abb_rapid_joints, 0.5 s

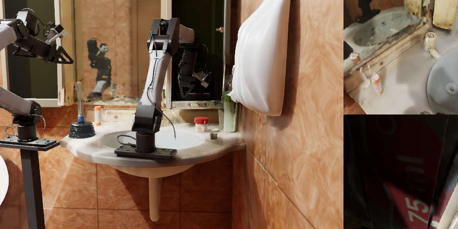R joints -9 115 110 -75 -13 59, 422 -256 158, 18 22 -96, -90 -36 -25, 64. L joints 8 27 56 -60 35 20, 166 157 303, 77 -48 -43, -53 -85 -1, 59. Camera -885 -560 331, 95 26 -20, 26 -96 0
T_ROB_R: MoveAbsJ [-9.0,115.4,109.9,-75.2,-13.2,58.7], vmax, fine, tool0;
T_ROB_R: g_MoveTo 64.1;
T_ROB_L: MoveAbsJ [7.5,27.2,56.4,-60.1,35.5,20.2], vmax, fine, tool0;
T_ROB_L: g_MoveTo 59.0;

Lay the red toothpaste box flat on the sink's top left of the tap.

T_ROB_R: MoveAbsJ [-8.9,114.7,107.5,-73.6,-13.1,59.3], vmax, fine, tool0;
T_ROB_R: g_MoveTo 65.4;
T_ROB_L: g_MoveTo 59.8;
